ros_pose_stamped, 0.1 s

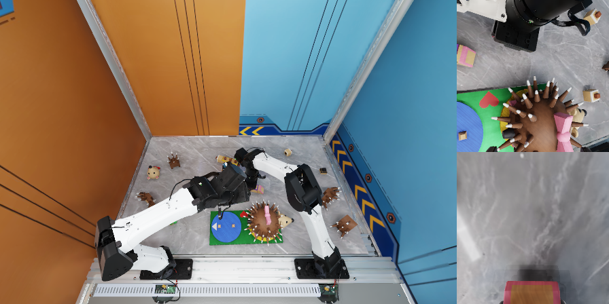R 363 -47 27, 1 0 -100, 97 -25 1, 31. L 212 8 236, 40 -48 -78, -6 -87 50, 56. Camera -124 56 884, 65 0 -76, 0 -100 -1
right_pose: {position: {x: 0.3632, y: -0.0469, z: 0.0268}, orientation: {x: 0.790, y: 0.613, z: 0.004, w: 0.004}}
right_gripper: {position: 0.0309}
left_pose: {position: {x: 0.2122, y: 0.0084, z: 0.2361}, orientation: {x: 0.943, y: 0.024, z: 0.207, w: 0.258}}
left_gripper: {position: 0.0559}

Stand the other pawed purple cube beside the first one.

right_pose: {position: {x: 0.3615, y: -0.0482, z: 0.0277}, orientation: {x: 0.788, y: 0.615, z: 0.003, w: 0.005}}
right_gripper: {position: 0.0000}
left_pose: {position: {x: 0.2107, y: 0.0081, z: 0.2360}, orientation: {x: 0.944, y: 0.020, z: 0.204, w: 0.259}}
left_gripper: {position: 0.0556}
